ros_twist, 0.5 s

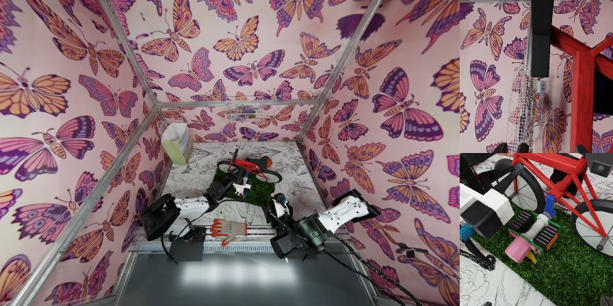R 87 -124 270, 82 35 -45, 39 -92 0, 69. L 272 -1 266, 74 -66 15, 14 -7 -99, 45. Camera -116 49 883, 64 1 -77, 0 -100 -2

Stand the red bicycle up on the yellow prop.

right_twist: {linear: {x: 0.000, y: 0.000, z: 0.000}, angular: {x: 0.00, y: 0.00, z: 0.00}}
right_gripper: {position: 0.070}
left_twist: {linear: {x: -0.001, y: 0.000, z: 0.002}, angular: {x: -0.01, y: 0.00, z: -0.01}}
left_gripper: {position: 0.045}
